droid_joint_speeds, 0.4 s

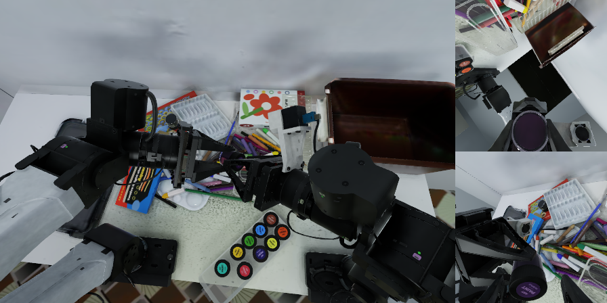R joints 51 45 27 -9 -6 46, 172 7 190, 47 76 -45, 38 -63 -68, 59. L joints -17 57 32 -23 59 -99, 183 35 185, 9 -92 -39, 81 -16 56, 33. Camera 50 2 557, 36 8 -93, 8 -100 -5

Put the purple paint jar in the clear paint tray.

[-0.01, 0.06, 0.02, -0.01, -0.02, -0.01, 0.73, -0.01, -0.01, -0.01, 0.00, -0.01, -0.01, 0.72]
